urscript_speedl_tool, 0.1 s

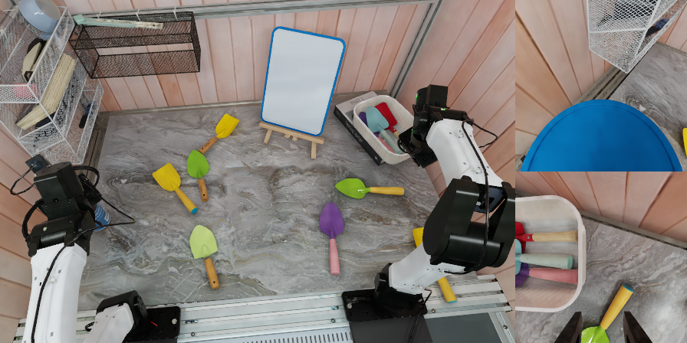R 423 673 493, 36 88 32, 44 14 -89, 31. L -460 607 349, -60 52 60, 71 2 70, 58. Camera 846, -2 84 55, 100 2 0

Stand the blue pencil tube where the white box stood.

speedl(in_tool([0.000, 0.000, 0.000, 0.00, 0.00, 0.00]), a=5) # right
rq_move(168) # right
speedl(in_tool([-0.030, 0.111, -0.055, -0.26, 0.02, 0.15]), a=5) # left
rq_move(207) # left
